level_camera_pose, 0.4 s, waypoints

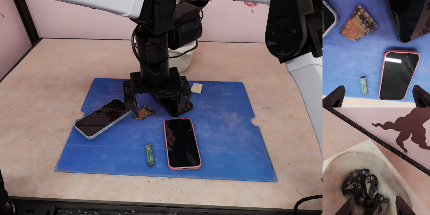R 35 304 723, -30 68 66, 85 -13 51, 55. L -7 360 387, 5 100 3, 99 -5 15, 92. Camera 445, 0 68 74, 100 0 0
R509576431470568566585487551055 L498590347505600503599495515092

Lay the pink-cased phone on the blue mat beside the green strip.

R509576431470569566584487552055 L494591349505600504598494516092
